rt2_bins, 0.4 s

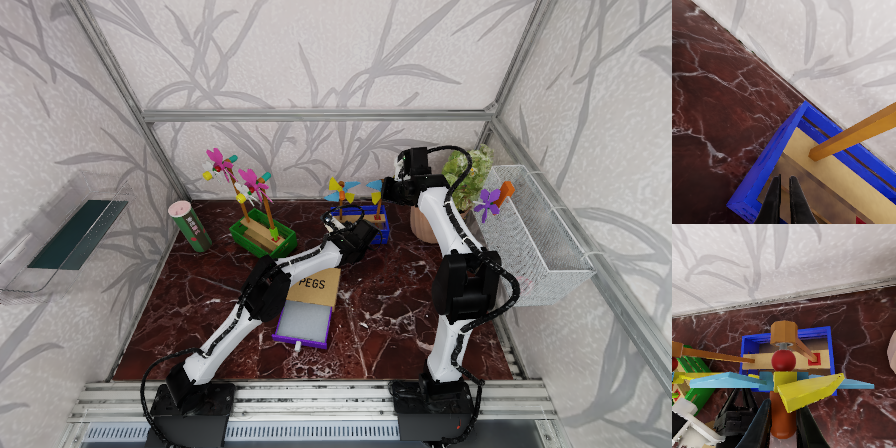R 514 -220 256, 64 28 -71, 3 -94 -34, 17. L 511 -67 93, 87 28 -41, 46 -76 46, 4. Camera -134 -61 878, 65 0 -76, -1 -100 0

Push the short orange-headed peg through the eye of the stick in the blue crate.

0 135 128 131 127 122 127 255 128 128 128 128 128 128 243
